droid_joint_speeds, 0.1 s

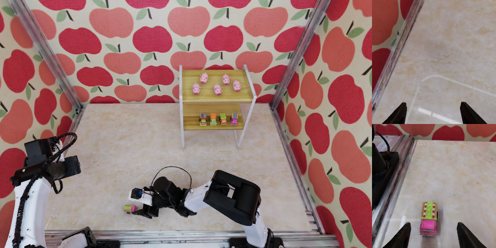R joints 64 113 47 39 -23 -12, 155 154 54, 2 90 -44, 100 -2 0, 61. L joints 23 61 53 -48 3 2, 260 406 177, 53 17 -83, 33 -95 1, 69. Camera -110 -40 890, 63 -1 -78, -2 -100 0

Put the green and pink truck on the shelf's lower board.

[0.12, 0.33, 0.13, 0.13, 0.12, 0.04, 0.44, 0.00, 0.00, 0.00, 0.00, 0.00, 0.00, 0.25]
